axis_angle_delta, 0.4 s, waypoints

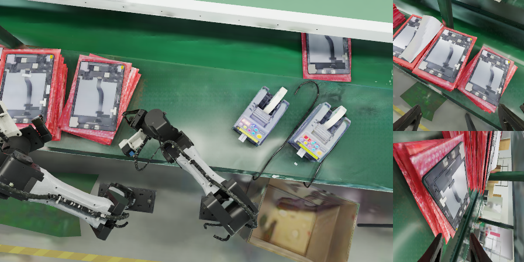R 269 188 165, 31 84 -44, 23 39 89, 34. L 172 406 384, 62 35 -71, 50 -87 0, 93. Camera 74 -61 1219, 17 2 -99, 12 -99 0

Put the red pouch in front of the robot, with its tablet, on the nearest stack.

right position: -0.1 -0.2 0.1; rotation: -0.07 -0.87 -0.49 0.3; gripper: 3.4
left position: 0.0 0.0 0.0; rotation: 0.55 -0.21 0.81 0.7
